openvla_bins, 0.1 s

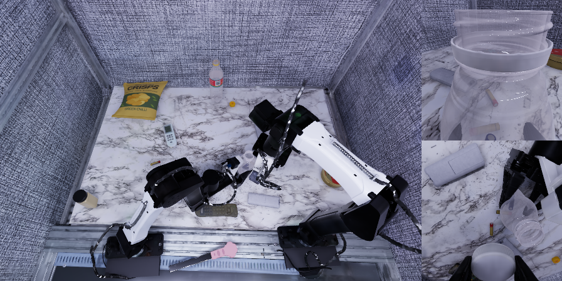R 180 61 743, -4 43 90, -84 -50 20, 39. L 137 100 890, 82 -45 34, 56 71 -43, 53. Camera 882, -3 -51 -86

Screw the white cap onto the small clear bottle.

126 126 130 127 129 127 71 128 128 128 128 128 128 117
